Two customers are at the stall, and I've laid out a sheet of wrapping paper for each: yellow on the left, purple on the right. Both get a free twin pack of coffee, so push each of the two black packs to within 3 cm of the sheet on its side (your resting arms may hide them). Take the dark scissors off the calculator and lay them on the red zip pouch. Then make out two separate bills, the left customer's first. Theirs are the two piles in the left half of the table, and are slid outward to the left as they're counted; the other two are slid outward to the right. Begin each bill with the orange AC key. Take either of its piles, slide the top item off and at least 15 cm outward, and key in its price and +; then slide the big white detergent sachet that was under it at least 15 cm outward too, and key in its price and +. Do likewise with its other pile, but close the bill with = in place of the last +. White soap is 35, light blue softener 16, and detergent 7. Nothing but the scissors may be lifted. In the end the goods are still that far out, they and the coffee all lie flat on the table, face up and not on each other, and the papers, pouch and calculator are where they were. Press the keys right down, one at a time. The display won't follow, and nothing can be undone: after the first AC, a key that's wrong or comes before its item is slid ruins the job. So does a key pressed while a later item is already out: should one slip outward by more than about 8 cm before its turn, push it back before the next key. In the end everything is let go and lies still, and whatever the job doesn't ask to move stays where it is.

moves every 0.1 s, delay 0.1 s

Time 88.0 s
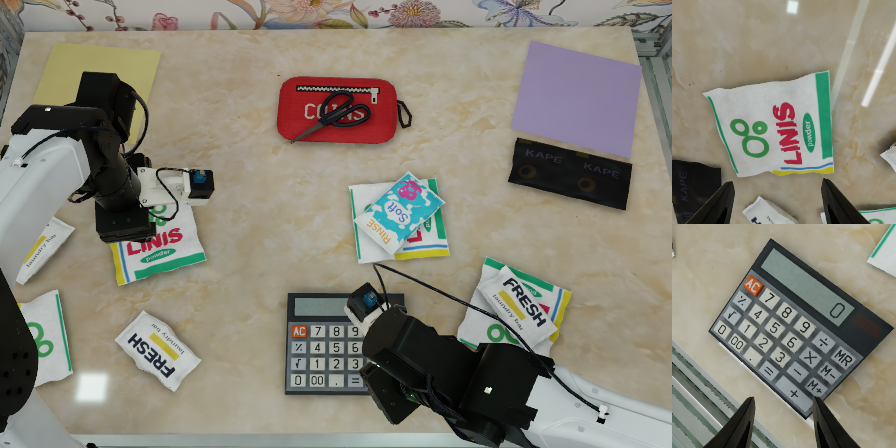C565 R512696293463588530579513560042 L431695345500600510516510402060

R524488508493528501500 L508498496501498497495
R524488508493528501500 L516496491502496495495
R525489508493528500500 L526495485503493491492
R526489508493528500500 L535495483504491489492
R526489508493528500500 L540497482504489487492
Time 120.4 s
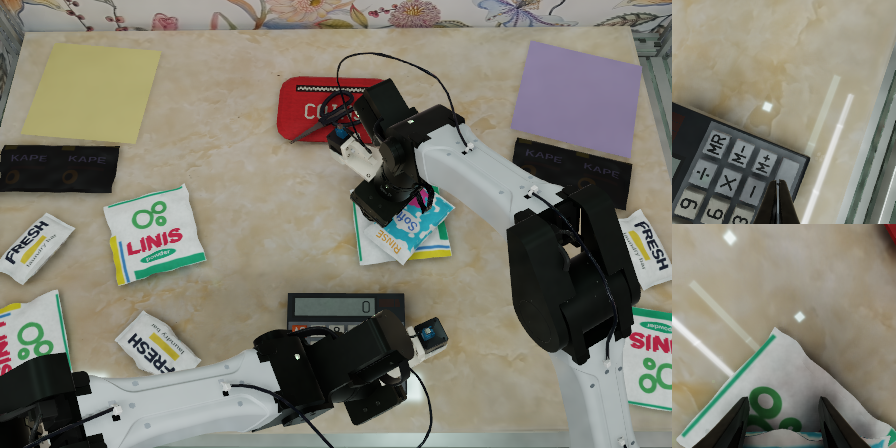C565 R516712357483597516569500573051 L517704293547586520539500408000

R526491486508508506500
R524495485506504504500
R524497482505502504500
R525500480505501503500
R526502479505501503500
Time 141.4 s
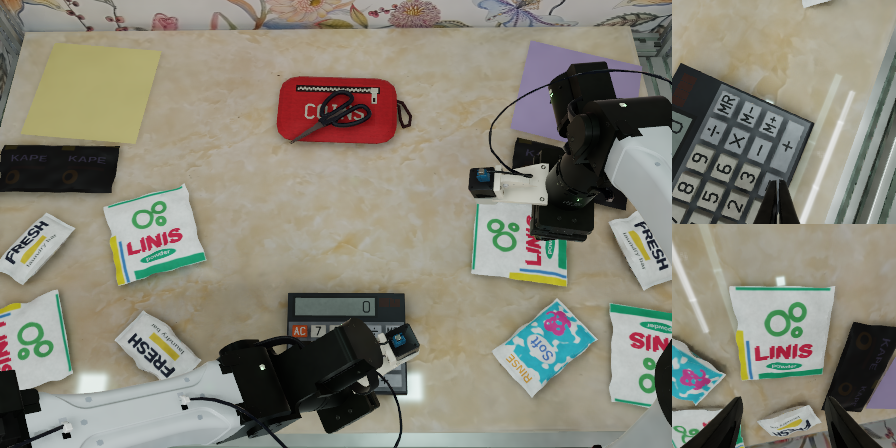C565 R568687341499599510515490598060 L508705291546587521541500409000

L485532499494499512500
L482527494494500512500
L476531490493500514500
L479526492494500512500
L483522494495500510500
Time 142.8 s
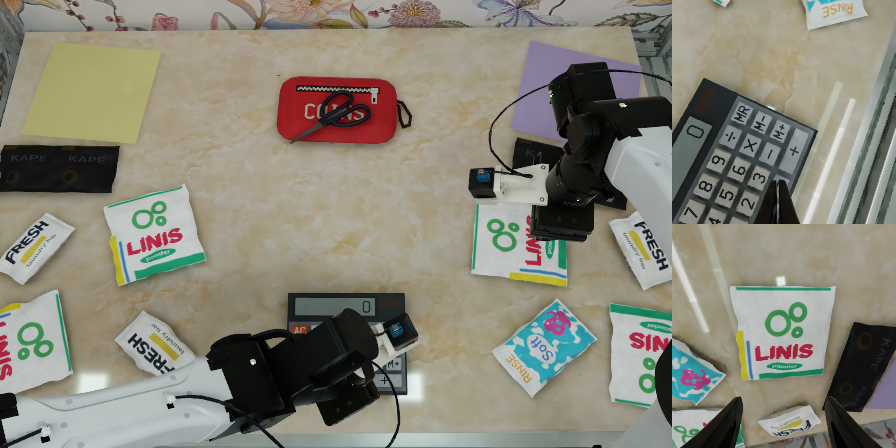C565 R568688341499599510515490598060 L510697294550583524542501409000

L490480513496493506540
L483490513495493508540
L483490515495492507540
L488491513496493506540
L490496510496495505540
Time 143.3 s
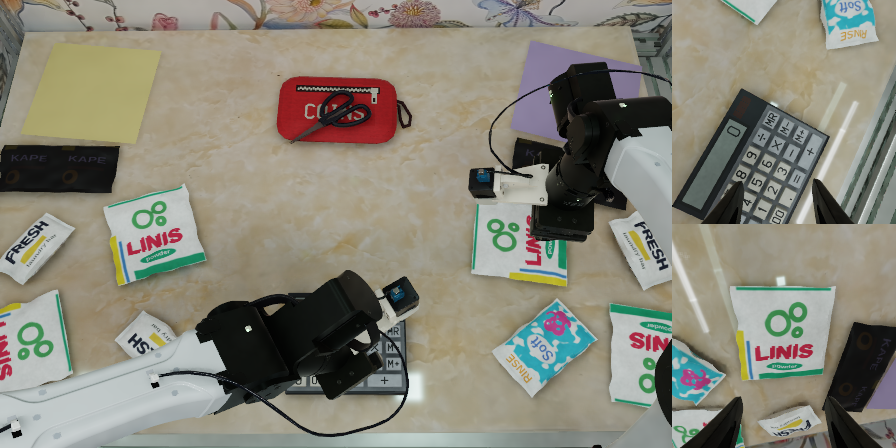C565 R568688341499599510515490598060 L508689300546585526549500413056

L491499509496496505526
L492501509497496505510
L493502509497496505500
L494502508497497504500
L494501509497497504500
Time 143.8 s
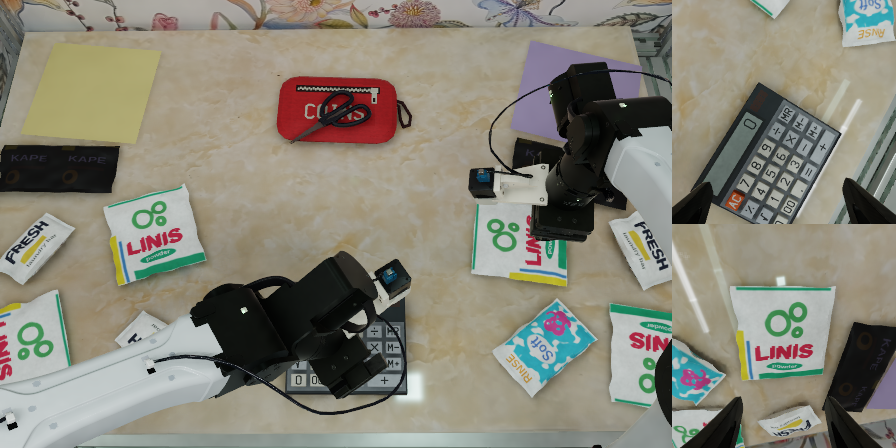C565 R568688341499599510515490598060 L505688303541587526553500415091

L496501507498497503500
L498501504498499503500
L499501502
L500501502
L500500502
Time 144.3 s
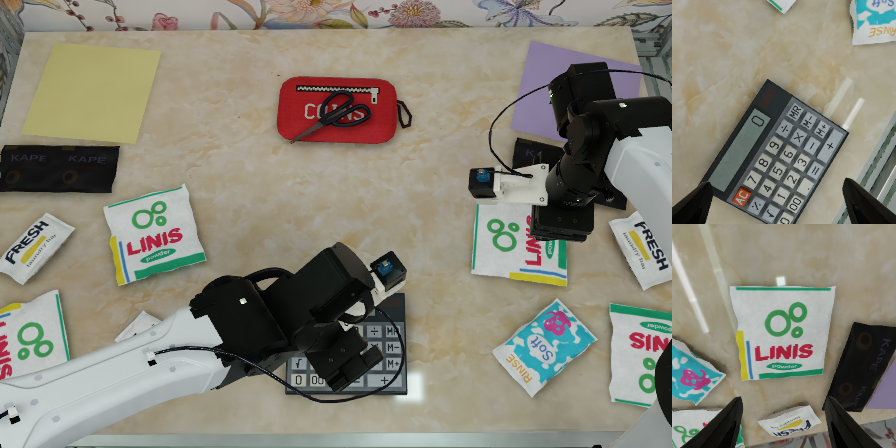C565 R568688341499599510515490598060 L504688305539588526554500416091

L500500502
hold
hold
hold
hold
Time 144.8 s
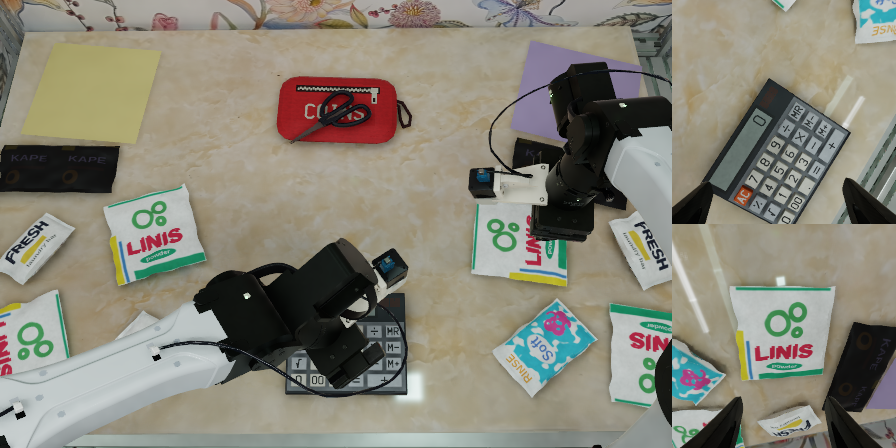C565 R568688341499599510515490598060 L504688305538589525555500416091

hold
hold
hold
hold
hold
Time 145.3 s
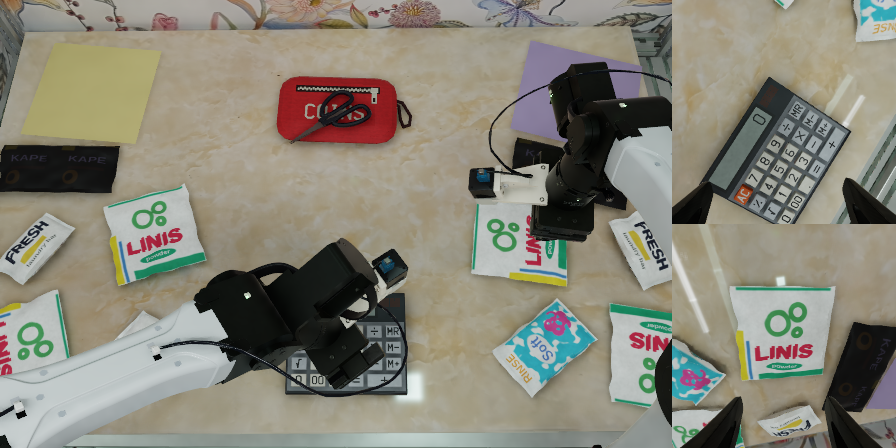C565 R568688341499599510515490598060 L503688305537589525555500416091

hold
hold
hold
hold
hold
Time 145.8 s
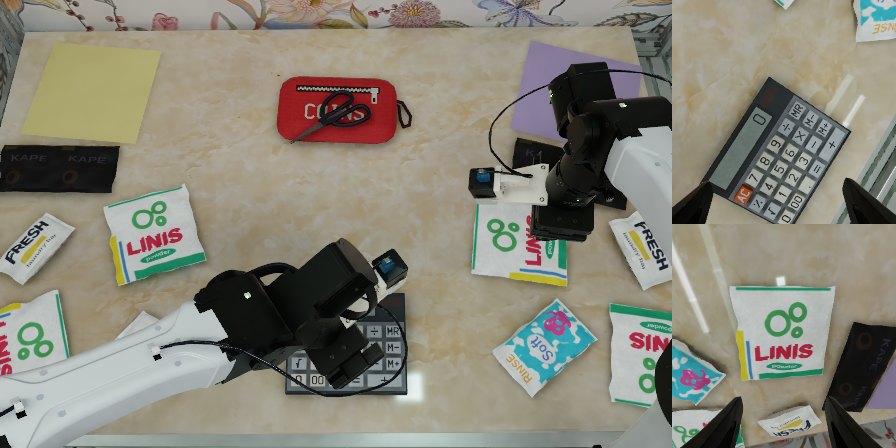C565 R568688341499599510515490598060 L503688305537589525555500416091

hold
hold
hold
hold
hold
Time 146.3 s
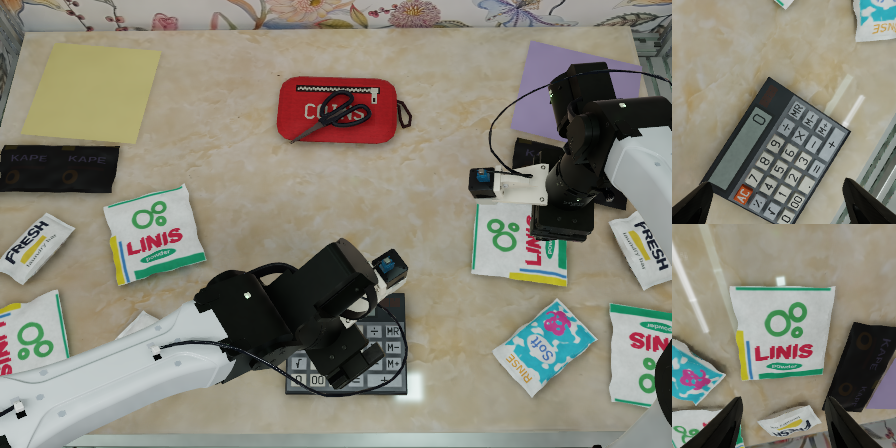C565 R568688341499599510515490598060 L503688305538589525554500416091

done
